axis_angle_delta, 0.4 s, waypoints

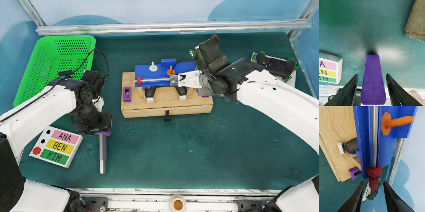R 399 -108 164, 64 2 -77, 77 5 64, 41. L 243 245 63, -7 -1 -100, 10 -100 0, 59. Camera 2 6 708, 47 5 -88, 2 -100 -5

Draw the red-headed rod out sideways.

right position: 0.6 -0.1 -0.7; rotation: 0.99 0.03 0.13 1.0; gripper: 4.0
left position: 0.1 0.5 7.1; rotation: -0.75 -0.55 -0.36 3.7; gripper: 6.0
